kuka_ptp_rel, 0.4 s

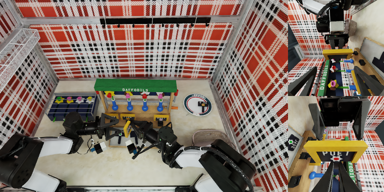R joints 43 82 20 61 -9 -90, 268 -17 201, 62 79 -2, 3 1 100, 13. L joints -19 87 25 62 67 91, 247 54 208, 7 -100 0, 0 0 -100, 92. Camera -130 -72 877, 64 1 -77, 0 -100 -1

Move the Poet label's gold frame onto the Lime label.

R: PTP_REL {A1 -0.24, A2 -0.22, A3 0.05, A4 -0.31, A5 -0.49, A6 0.08}
R: GRIP(0.0)
L: PTP_REL {A1 0.00, A2 0.01, A3 -0.16, A4 0.12, A5 0.02, A6 -0.02}
L: GRIP(92.6)
